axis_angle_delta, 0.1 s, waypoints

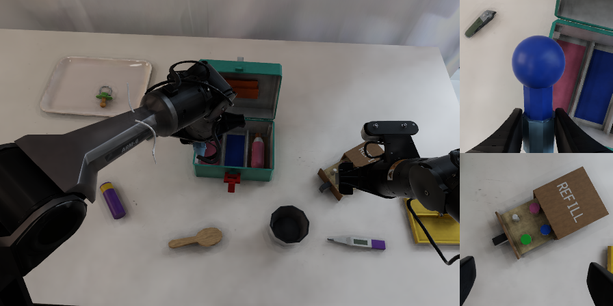R 291 -240 126, 43 2 -90, 4 -100 0, 96. L 369 88 122, 24 15 -96, 23 -97 -9, 26. Camera 6 10 693, 50 2 -87, 5 -100 1

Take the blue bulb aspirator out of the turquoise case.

right position: 0.0 0.0 0.0; rotation: -0.55 0.19 0.81 0.2; gripper: 9.6
left position: -4.1 3.6 -0.3; rotation: -0.28 0.05 0.96 19.3; gripper: 0.0
